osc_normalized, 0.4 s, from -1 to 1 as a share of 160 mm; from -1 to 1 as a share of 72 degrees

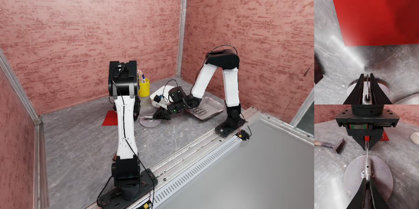R 291 4 34, 50 70 -51, 82 -58 0, 11. L 357 101 25, -2 1 -100, 82 -57 -2, 17. Camera -270 375 561, 69 -47 -55, -57 -82 0

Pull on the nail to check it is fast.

[-0.013, 0.000, -0.047, -0.005, 0.008, 0.000, 1.00, 0.057, 0.154, 0.142, 0.023, 0.020, -0.001, 0.63]
